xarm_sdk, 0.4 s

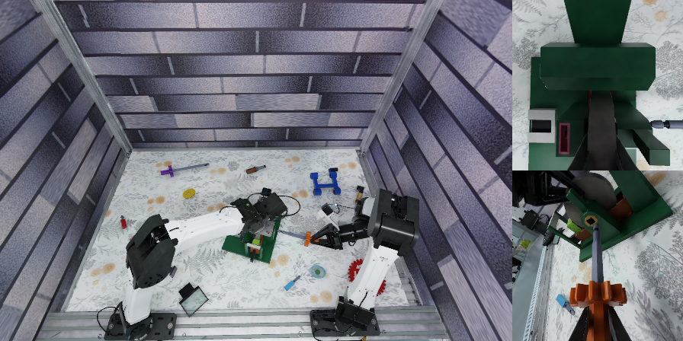R 246 -252 66, -4 92 -38, 72 -24 -66, 19. L 293 -60 105, 44 -12 -89, -30 -95 -2, 20. Camera -115 -36 903, 63 -1 -78, -2 -100 0
right.set_servo_cartesian([245.9, -251.6, 65.6, -120.1, -40.7, 22.9])
right.set_gripper_position(171)
left.set_servo_cartesian([293.1, -60.3, 104.7, -179.0, -27.2, -18.0])
left.set_gripper_position(180)

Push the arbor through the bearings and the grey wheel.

right.set_servo_cartesian([239.6, -248.5, 71.8, -116.3, -37.9, 20.3])
right.set_gripper_position(0)
left.set_servo_cartesian([293.2, -60.4, 104.7, -179.0, -27.3, -18.0])
left.set_gripper_position(2)
